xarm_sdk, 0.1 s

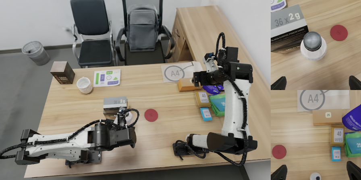R 274 -353 317, 47 1 -88, 0 -100 -2, 94. L 110 64 217, 59 -23 -77, -37 -93 0, 94. Camera -110 4 919, 51 -2 -86, -8 -100 -2
right.set_servo_cartesian([274.2, -353.1, 317.4, -178.8, -27.8, -0.7])
right.set_gripper_position(850)
left.set_servo_cartesian([109.5, 64.2, 217.4, 179.9, -39.3, -21.6])
left.set_gripper_position(850)

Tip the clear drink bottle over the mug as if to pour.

left.set_servo_cartesian([113.9, 67.5, 217.5, 181.2, -41.2, -20.4])
